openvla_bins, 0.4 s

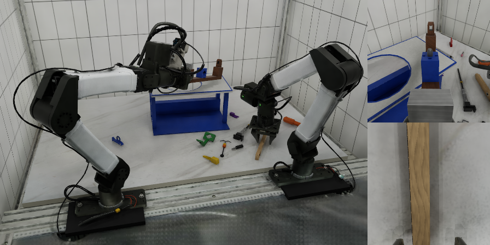R 299 68 1234, 11 75 65, 92 16 -34, 41. L 12 -155 1089, 52 -16 84, 84 26 -47, 24. Camera 685, 0 -87 -49

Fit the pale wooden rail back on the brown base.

129 131 132 127 127 128 118 128 128 128 128 128 128 0
